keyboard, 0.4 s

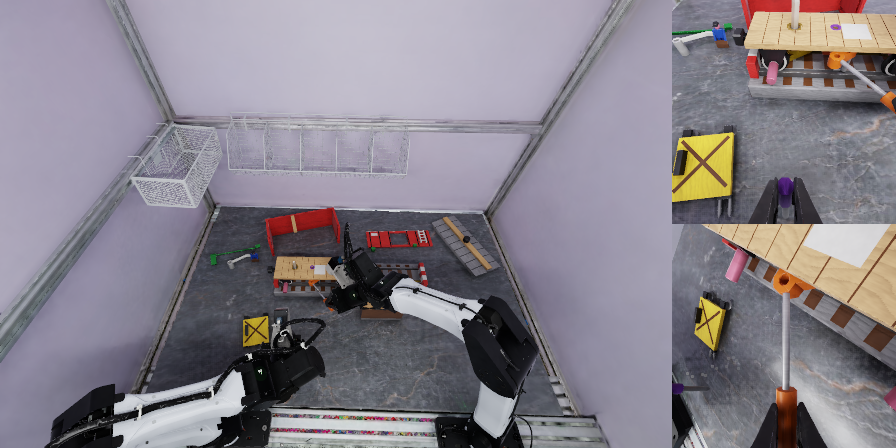R -11 773 350, -65 75 13, 69 51 51, 13. L -123 756 261, -6 55 83, 100 1 7, 10. Camera 859, 1 77 64, 100 -1 0

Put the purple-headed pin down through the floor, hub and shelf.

R> d1 w15 x13 L> x10
